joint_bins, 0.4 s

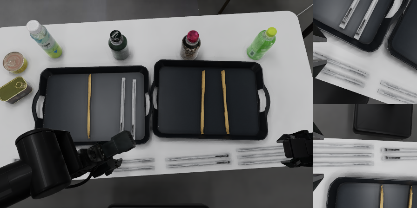R joints -55 -76 87 -90 -11 1 53, 364 -387 81, -2 30 -95, 100 8 0, 55. L joints -49 50 -75 -117 61 67 5, 348 137 74, 15 -27 -95, -89 -46 -1, 29. Camera 300 3 869, 26 1 -96, 0 -100 -1

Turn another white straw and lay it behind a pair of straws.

134 104 132 104 128 125 119 144 150 107 170 162 187 136 200 71
